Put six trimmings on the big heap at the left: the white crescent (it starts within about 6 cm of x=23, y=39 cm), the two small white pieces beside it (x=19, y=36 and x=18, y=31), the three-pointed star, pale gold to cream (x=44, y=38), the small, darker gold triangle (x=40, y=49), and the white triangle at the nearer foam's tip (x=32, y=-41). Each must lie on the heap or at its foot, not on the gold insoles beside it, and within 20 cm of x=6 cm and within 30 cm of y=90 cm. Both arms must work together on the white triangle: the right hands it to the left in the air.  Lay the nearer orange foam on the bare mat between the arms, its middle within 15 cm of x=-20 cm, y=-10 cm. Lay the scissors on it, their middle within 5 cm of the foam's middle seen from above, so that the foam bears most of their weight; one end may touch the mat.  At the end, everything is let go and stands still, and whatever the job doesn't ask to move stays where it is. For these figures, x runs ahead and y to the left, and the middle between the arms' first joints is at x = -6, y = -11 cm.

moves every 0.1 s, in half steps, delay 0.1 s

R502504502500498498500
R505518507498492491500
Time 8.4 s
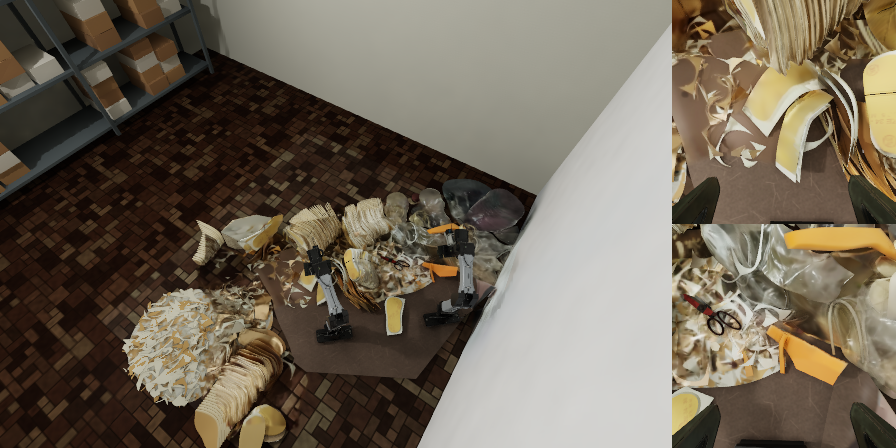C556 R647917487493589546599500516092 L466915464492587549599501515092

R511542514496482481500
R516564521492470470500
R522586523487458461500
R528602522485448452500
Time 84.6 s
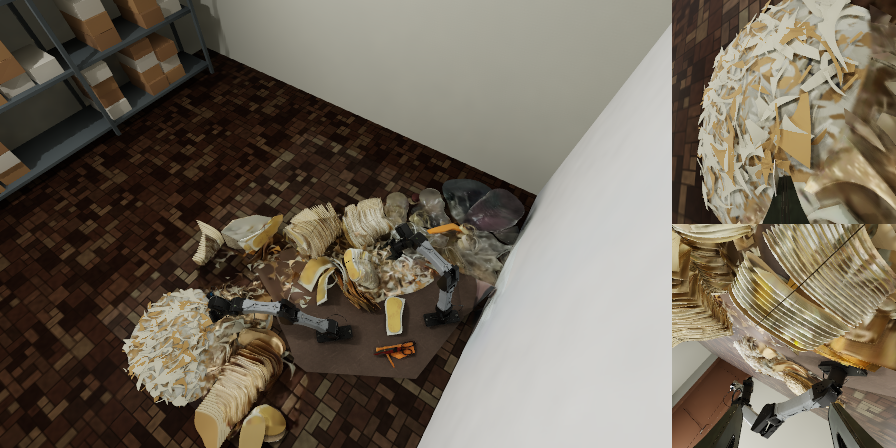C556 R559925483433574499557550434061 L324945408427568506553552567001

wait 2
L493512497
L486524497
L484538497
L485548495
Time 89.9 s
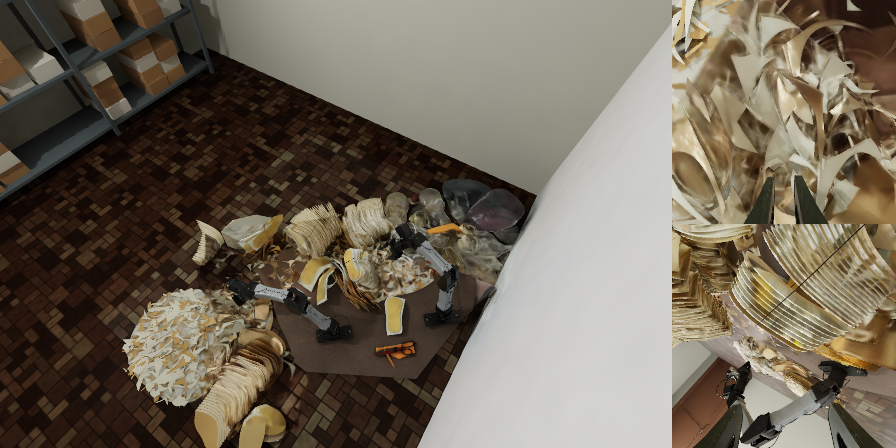C556 R559925483433574499557550434061 L356961437453587514559519579016

L691524556517468463500
L694524540513466464500
L695526524509464463500
L692528507505464464500
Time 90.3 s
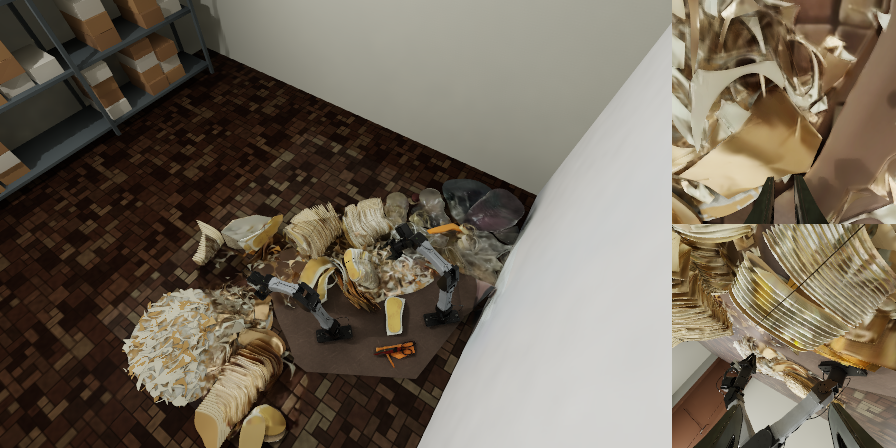C556 R559925483433574499557550434061 L387970446472595513551504586016

L685530493502464468500
L674530483498464471500
L660528474497466475500
L643526467494468476500
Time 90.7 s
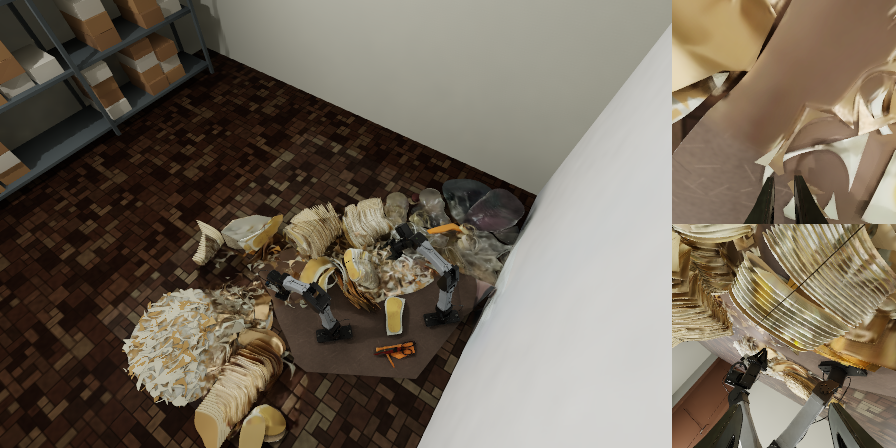C556 R559925483433574499557550434061 L417977445487599506538499592016

L623522463494472480500
L603516465495476485500
L581512471496480489500
L555506478498486491500
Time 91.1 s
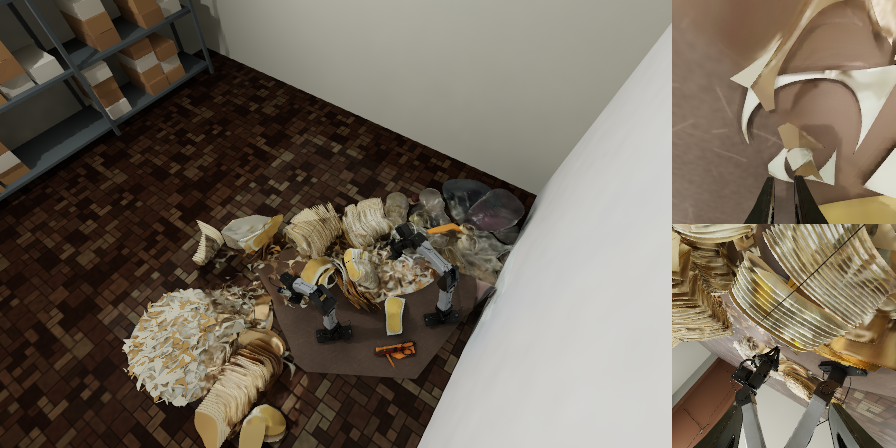C556 R559925483433574499557550434061 L435982439496600500528501596016

L535500487501490494500
L522498490501494496500
L520496492
L520496494
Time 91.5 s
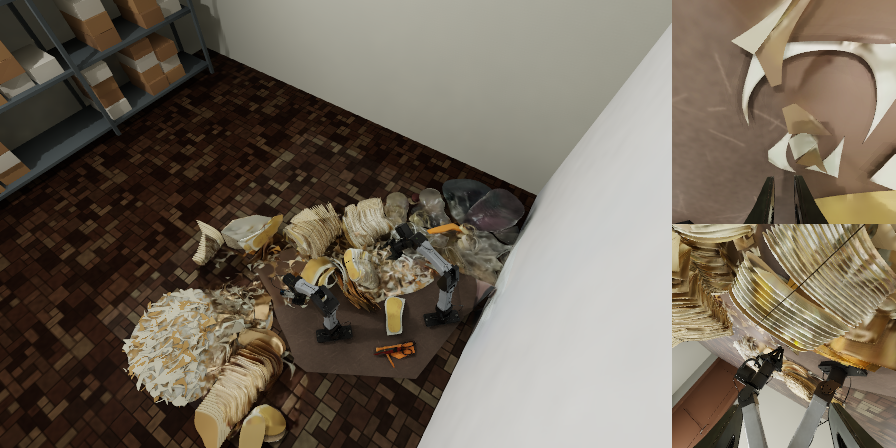C556 R559925483433574499557550434061 L438983438498600499523502597016

L518496493
L518494493
L513496494
L509498498
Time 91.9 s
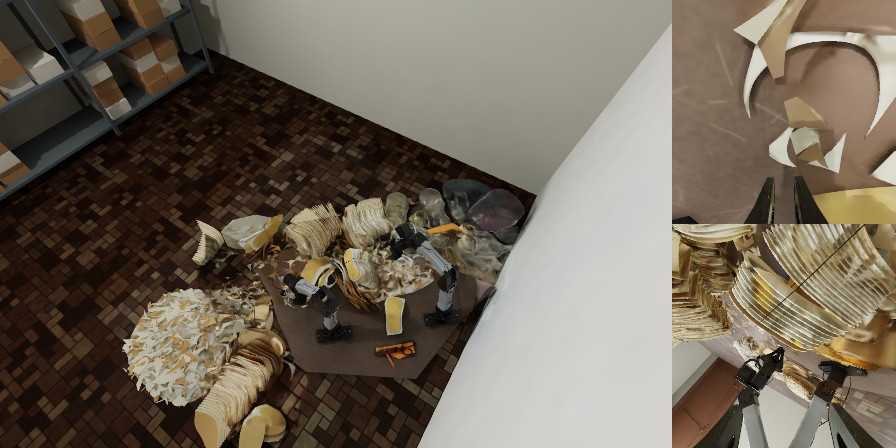C556 R559925483433574499557550434061 L440983437498600499522501597016

L506500499
hold
hold
hold
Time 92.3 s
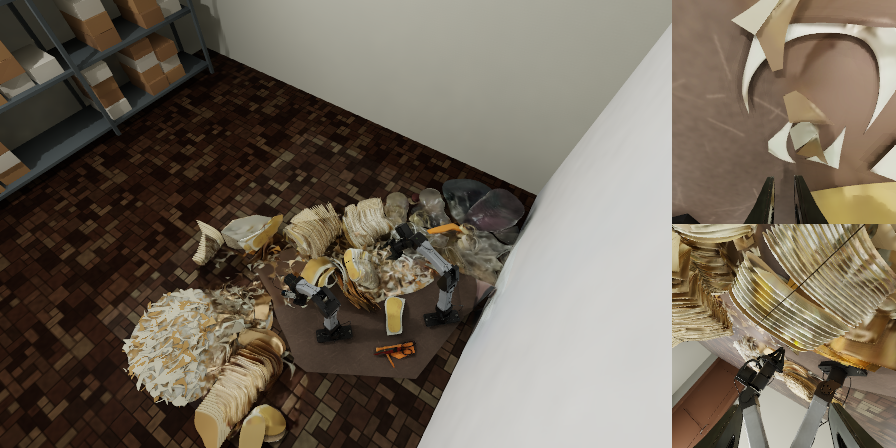C556 R559925483433574499557550434061 L441982437499600499522501597016

hold
L498512498500502500521
L497524495500502500521
L495532493500504500510
L491534496
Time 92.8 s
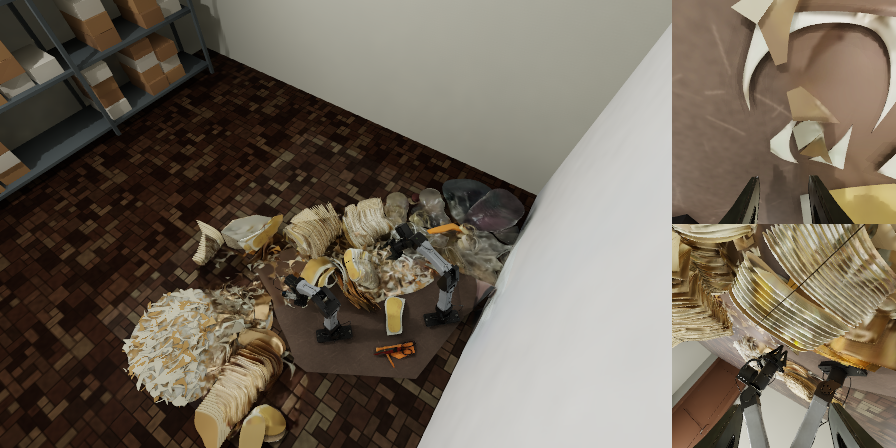C556 R559925483433574499557550434061 L442984436500600499522501597036

L493528497
L493530497500504502500
L492530498503504505500
L495526495
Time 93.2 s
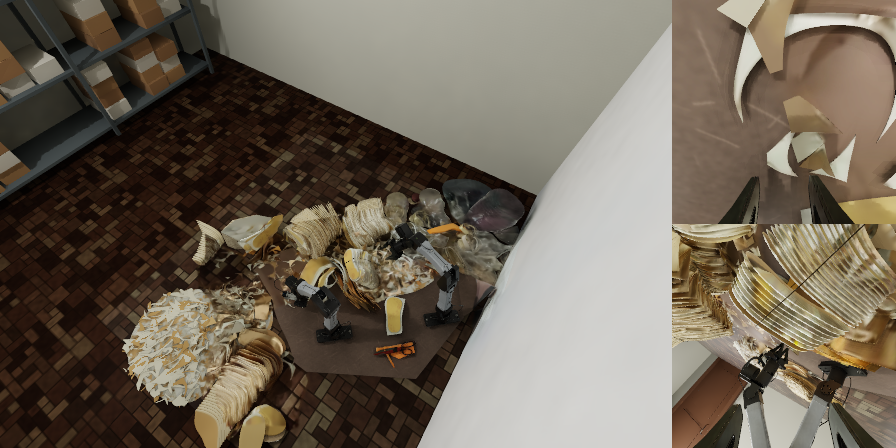C556 R559925483433574499557550434061 L441987437497600501524499597036

L495520495
L492514498
L492512498
L493512497
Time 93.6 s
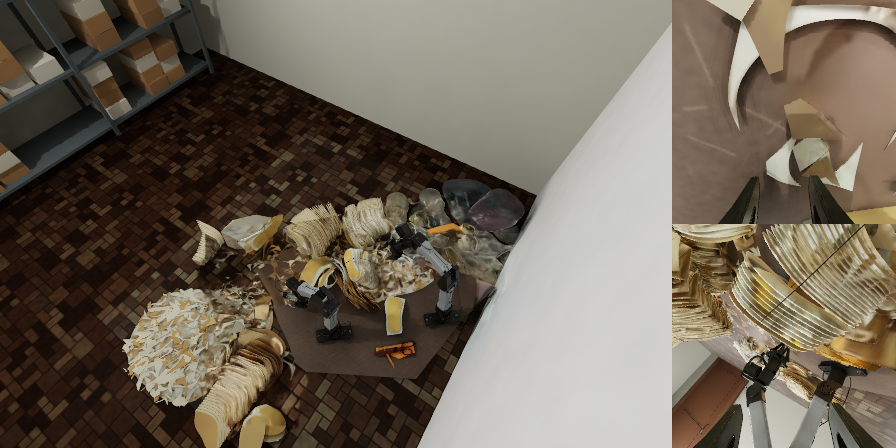C556 R559925483433574499557550434061 L441989437496600502524499597036

L492512498498502498500
L492512498
L492512498
L492508500
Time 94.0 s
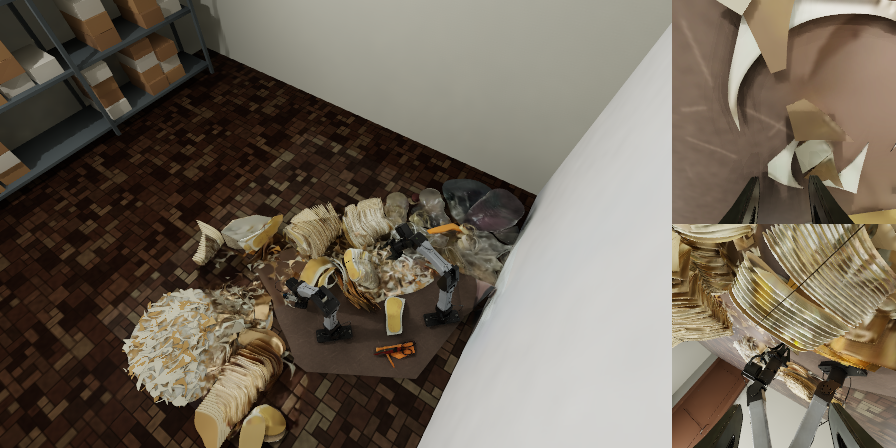C556 R559925483433574499557550434061 L441990436497600501524499597036

L494510501498502498500
L496514501496500497500
L495514503
L495506505
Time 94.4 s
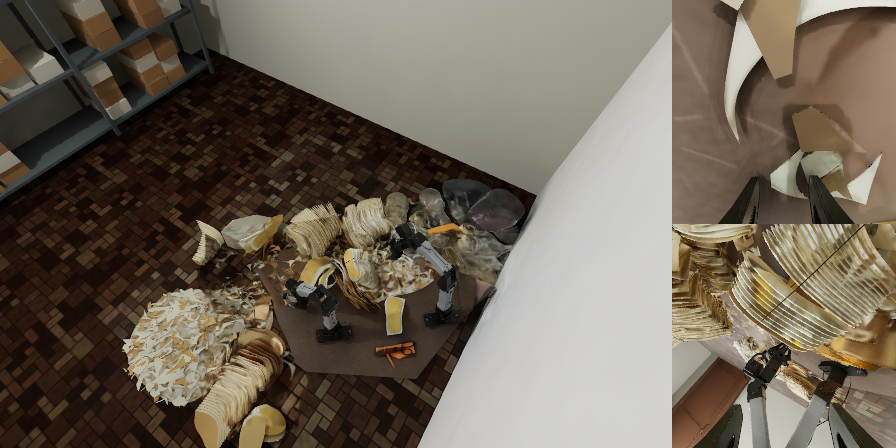C556 R559925483433574499557550434061 L441993436499600500525501597036

L495502505
L495502505
L495502505
L495502505
L495502505
L495502505
L495502505
L495502505500500500476
L495502505500500500476
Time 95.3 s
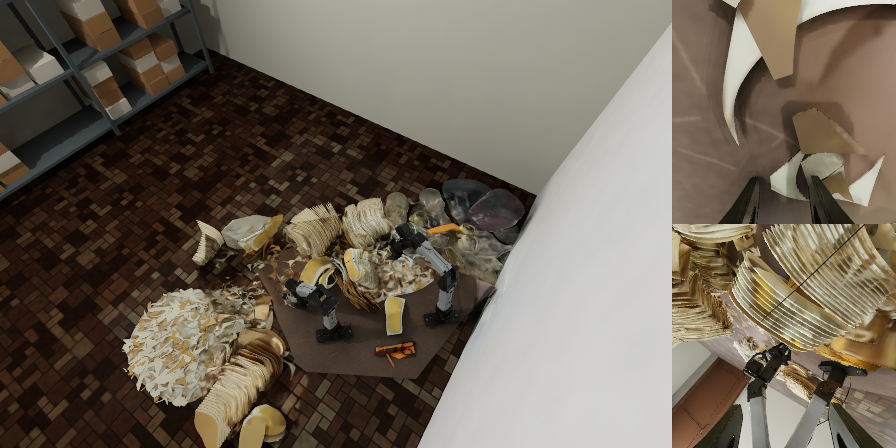C556 R559925483433574499557550434062 L441993436500600500525500597030

L495502503498500500488
L495502503498500500494
L495502503498500500494
L495502503498500500494
L493498493500500502504
L493494484
L493494474
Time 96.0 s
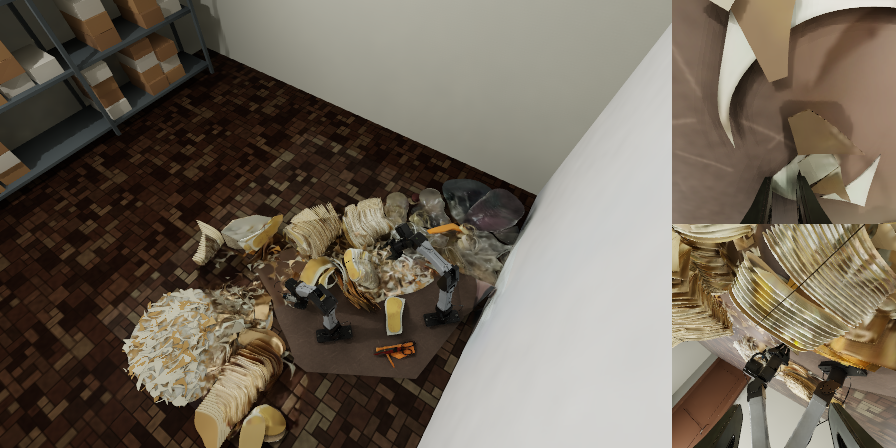C556 R559925483433574499557550434062 L441993436500600500525500597019

L496494471
L499488473503502505500
L500482482505502507500
L500468490505502507500
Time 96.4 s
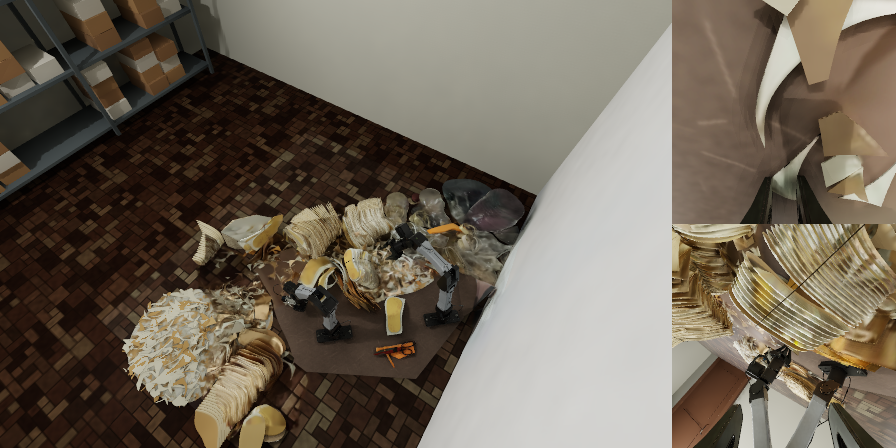C556 R559925483433574499557550434062 L440993433500600500524500597019

L499458494503502507500
L499450496
L494444501
L484452507505500507500
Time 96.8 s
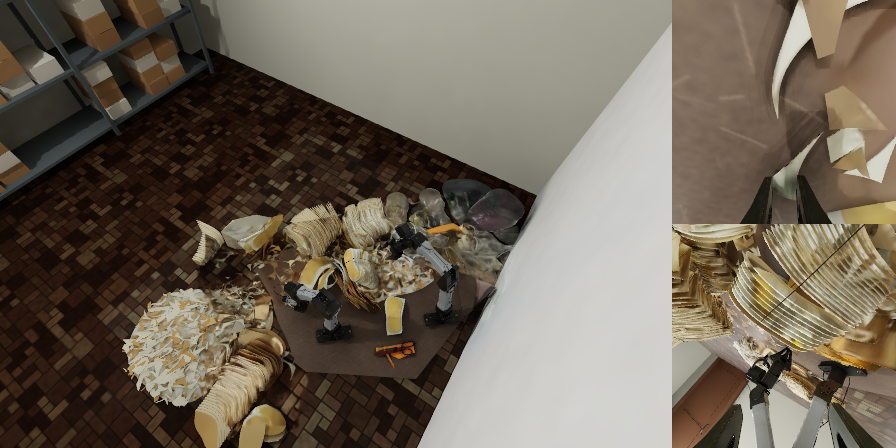C556 R559925483433574499557550434062 L442989430500600501525499597019

L480464510506498509500
L484474507505498507500
L488478508503500507500
L488478508503500507500
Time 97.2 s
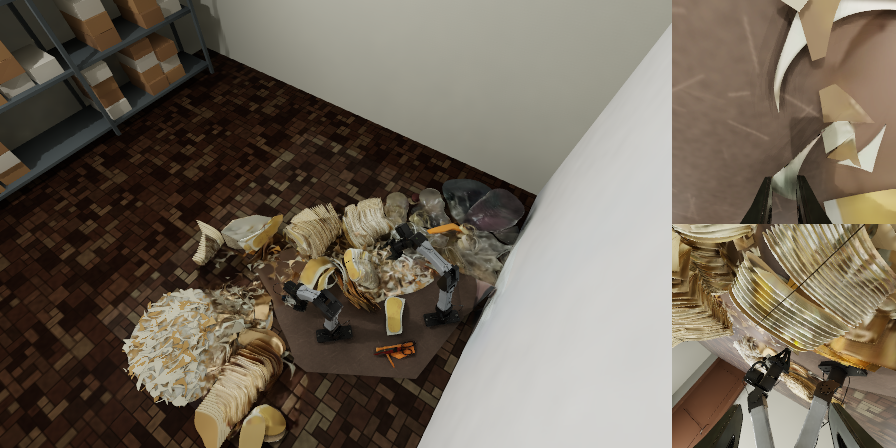C556 R559925483433574499557550434062 L441986431499600501525499597019

L486478508503500507500
L489480506503500507500
L493488503
L498496500
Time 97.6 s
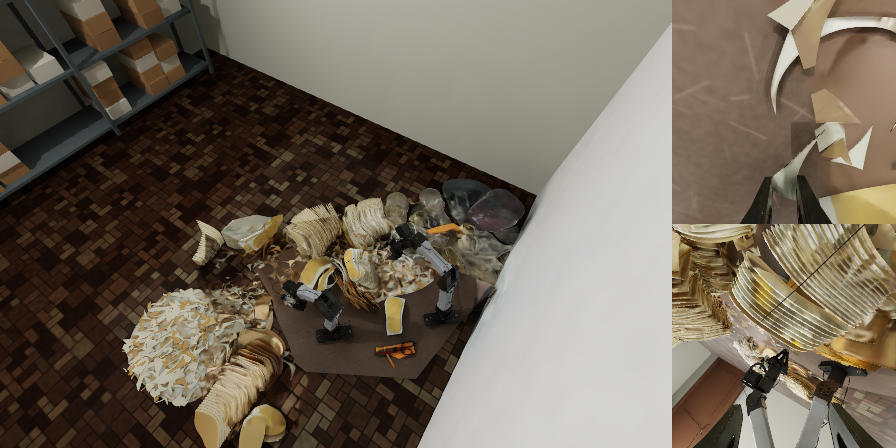C556 R559925483433574499557550434062 L440984431497600503525498597019

hold
hold
L494498501
L480492506502498502500
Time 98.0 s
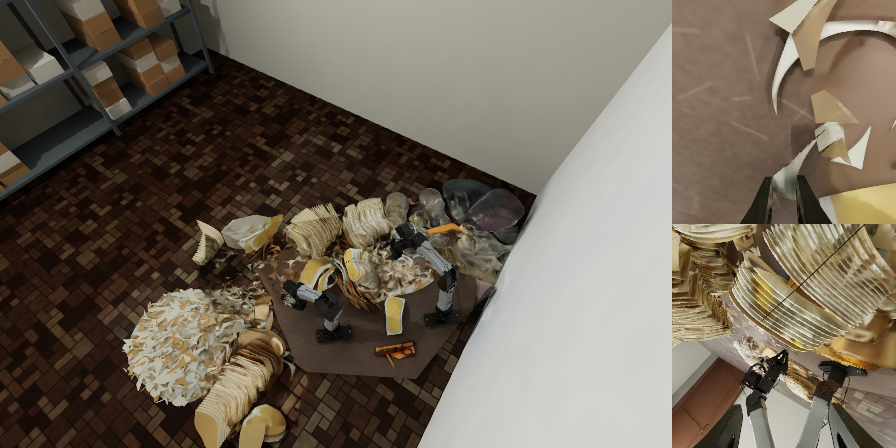C556 R559925483433574499557550434062 L439983431496600503525498597019

L460486515505496505500
L437482520505494507500
L416482522505492507500
L398478523506492509500
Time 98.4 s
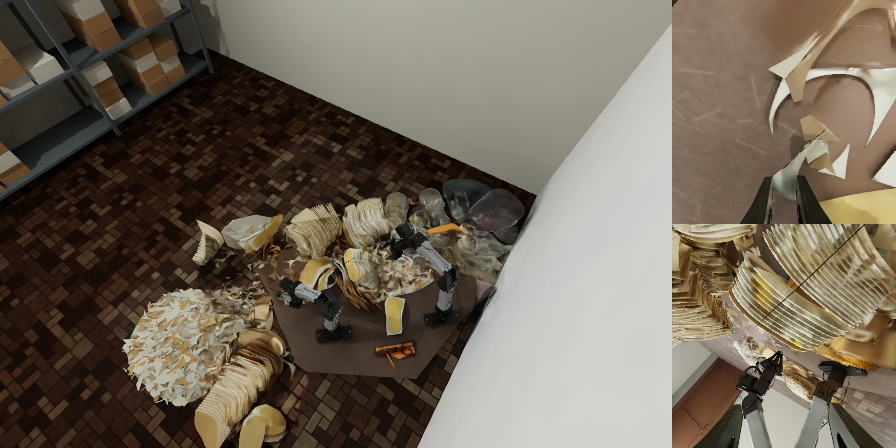C556 R559925483433574499557550434062 L431979435491599507522496597019

L382474520508492512500
L367470515508492514500
L354470508507492516500
L345472498507490518500
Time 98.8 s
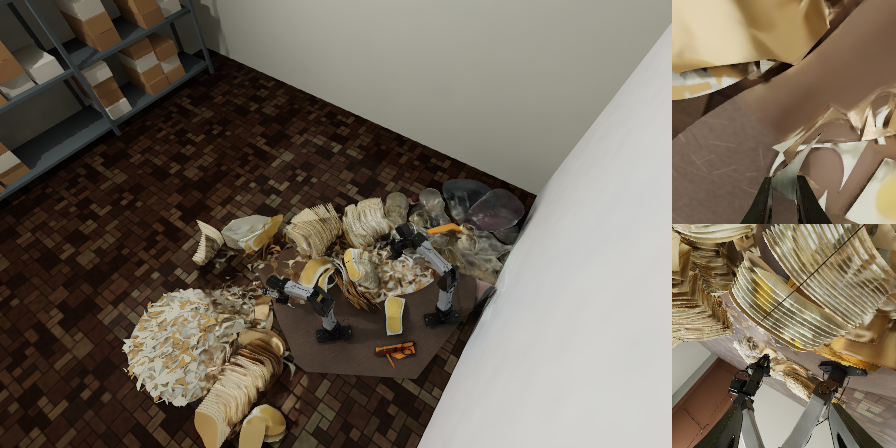C556 R559925483433574499557550434062 L413972438482598511517492598019

L340474487504490519500
L334474476504490521500
L332476461504490521500
L337480448502490523500
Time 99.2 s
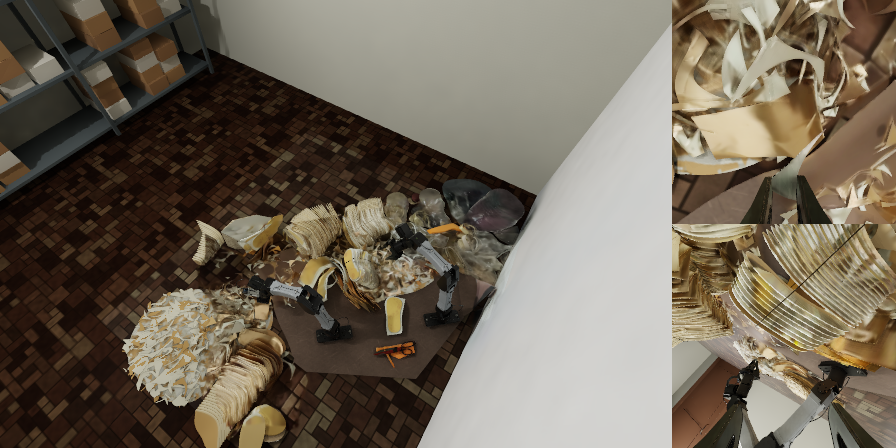C556 R559925483433574499557550434062 L385964437468594514510489599019

L345484437502490523500
L355490431500490520500
L364492425498490520500
L377498421498490520500
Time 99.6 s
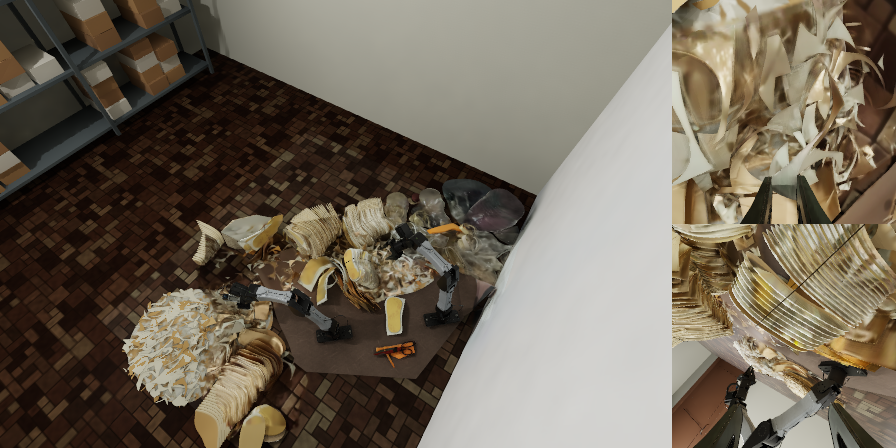C556 R559925483433574499557550434062 L355955425451586512502487599019

L396504418497492518500
L409508421495494515500
L422512430495494513500
L438516441496496509500
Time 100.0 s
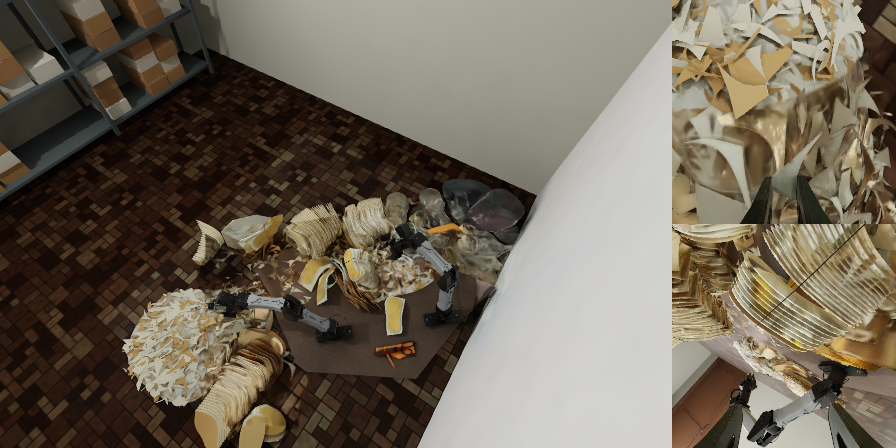C556 R559925483433574499557550434062 L340951413441580508497488599019

L454520456497498507500
L467524471
L480528486
L487530495
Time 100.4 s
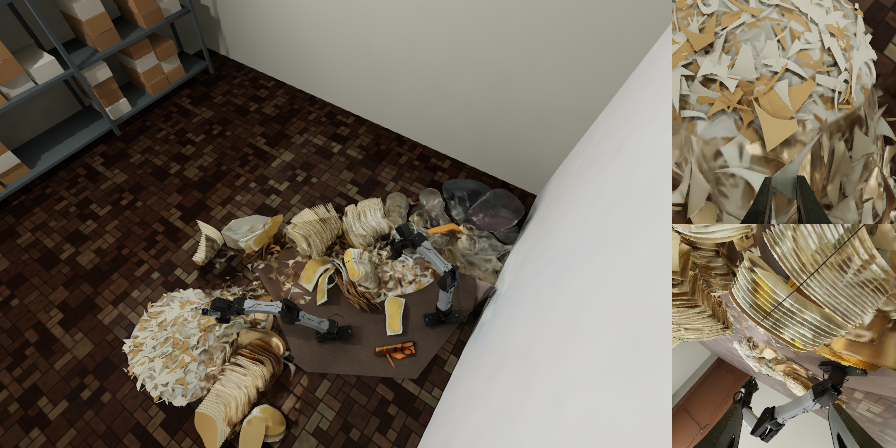C556 R559925483433574499557550434062 L332948404435576505495489599019

L490532498
L490532498
L490532498
L490532498
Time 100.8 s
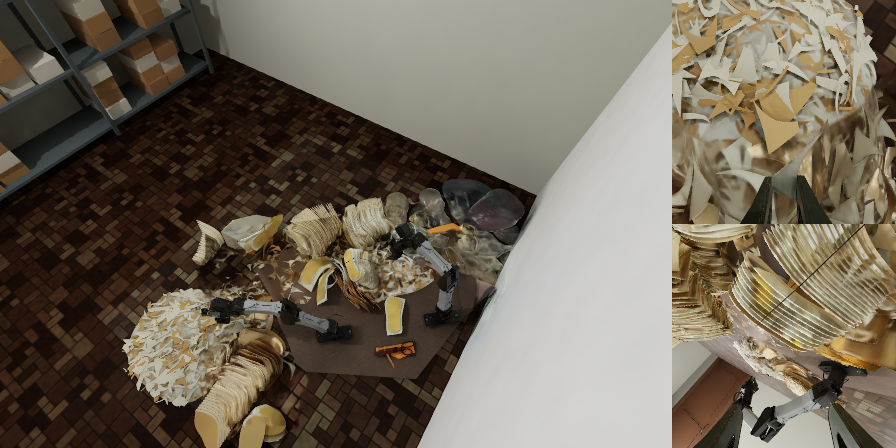C556 R559925483433574499557550434062 L331948404435576505495489599019

L492528498
L494516499
L496504499
L498496502
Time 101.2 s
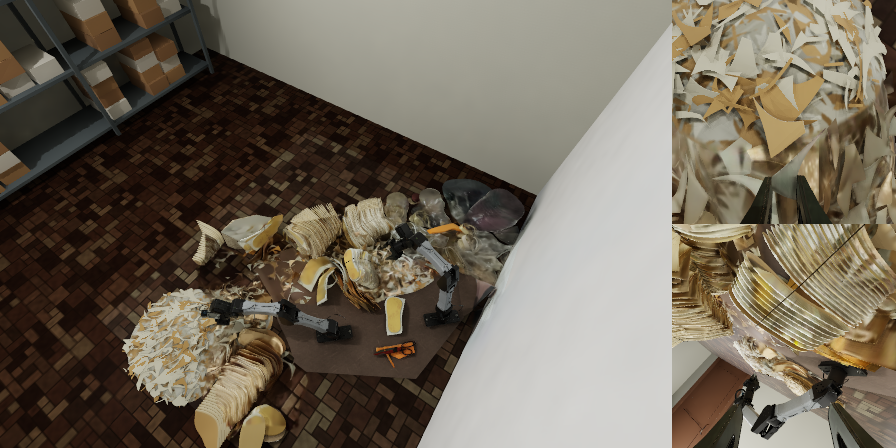C556 R559925483433574499557550434062 L331953404437577505495490599019

hold
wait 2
L494512501
L488526500
L484538499
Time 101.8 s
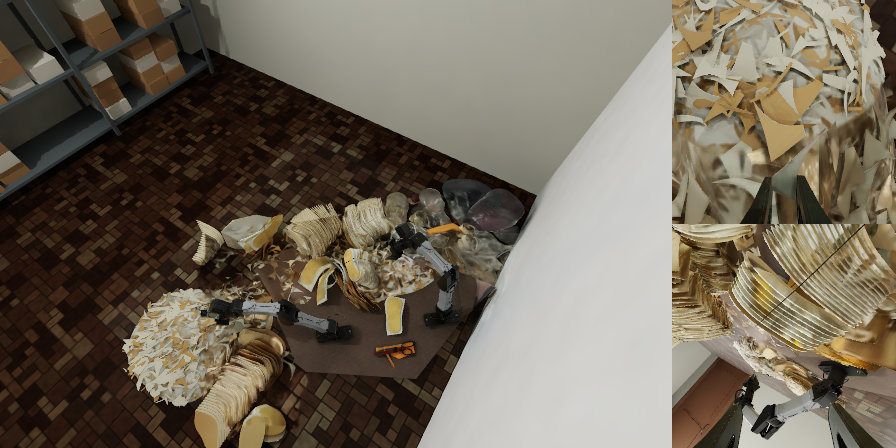C556 R559925483433574499557550434062 L329952403435576505495490599019

L486550497
L490542498
L492528498
L496514499500500498516
